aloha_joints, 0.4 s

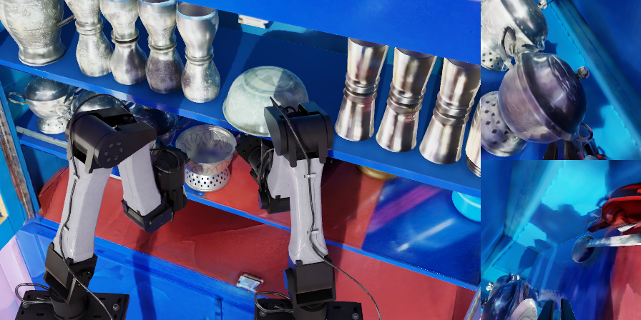R joints 14 115 31 80 -9 54, 435 -94 106, 92 37 -7, 16 -55 -82, 8. L joints -40 114 28 83 -58 -58, 376 106 116, 95 31 -2, 19 -55 81, 8. Camera -654 -126 1013, 74 3 -67, 4 -100 0
[-0.698, 1.989, 0.494, 1.453, -1.021, -1.006, 0.08, 0.246, 2.003, 0.539, 1.404, -0.150, 0.937, 0.08]

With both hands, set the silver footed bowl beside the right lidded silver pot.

[-0.699, 1.985, 0.497, 1.441, -1.008, -1.015, 0.52, 0.248, 2.003, 0.538, 1.429, -0.149, 0.935, 0.52]
